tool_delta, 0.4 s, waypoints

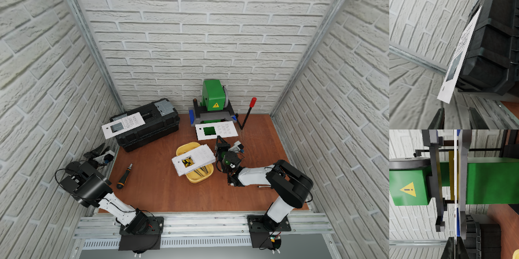R 151 702 494, -14 0 99, -1 100 0, 2. L -453 725 442, 23 0 97, 46 88 -10, 27. Camera 900, 2 79 62, 100 -3 0

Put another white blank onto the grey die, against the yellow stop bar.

R503503556500502500498 L492494537500499552499
